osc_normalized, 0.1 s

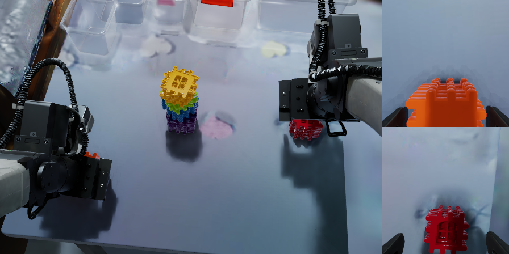R 379 -217 76, 42 -1 -91, -2 -100 0, 85. L 275 193 18, 39 -8 -92, -19 -98 0, 86. Camera -31 -20 733, 49 2 -87, 0 -100 -2

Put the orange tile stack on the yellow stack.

[0.000, 0.000, 0.000, 0.000, 0.000, 0.000, -0.82, 0.000, -0.001, -0.002, 0.000, 0.000, 0.000, -0.83]
